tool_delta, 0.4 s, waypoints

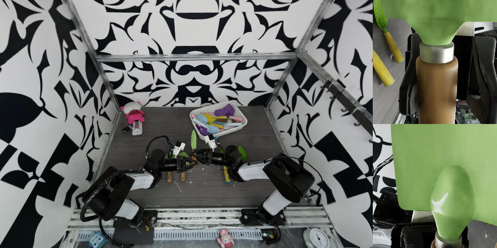R 34 702 369, -98 1 19, 6 96 26, 37. L 39 718 329, 99 6 9, 8 -97 -23, 23. Camera 884, 0 78 63, 100 0 0

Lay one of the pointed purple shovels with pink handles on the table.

R551519446485508512501 L499500472499500501477
